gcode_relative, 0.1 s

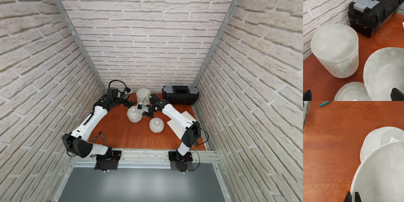R 271 17 232, 2 69 -73, 100 2 5, 5. L 379 121 312, 62 -60 -51, -72 -69 -7, 93. Camera -112 -50 877, 64 0 -77, 1 -100 1

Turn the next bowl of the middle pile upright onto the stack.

T1 G91 G1 X0.2 Y0.2 Z0.4 A-0.1 B-0.1 C-0.1 S0.0
T2 G91 G1 X7.8 Y-12.5 Z0.2 A0.6 B0.2 C-1.3 S93.4
